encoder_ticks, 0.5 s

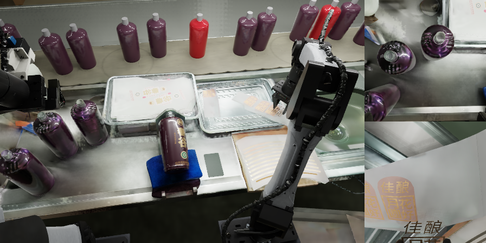R joints -28 128 109 -74 -1 27, 374 -421 69, -4 5 -100, -81 -59 0, 35. L joints 13 76 98 -84 7 12, 272 272 314, 48 -2 -88, -1 -100 1, 93. Camera -113 4 711, 59 -8 -80, -13 -99 1
1734,3501,3288,1203,2035,2350,35,2196,2916,3166,1091,2128,2184,93

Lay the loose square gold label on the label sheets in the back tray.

1735,3469,3310,1178,2043,2351,34,2196,2916,3166,1091,2128,2184,93
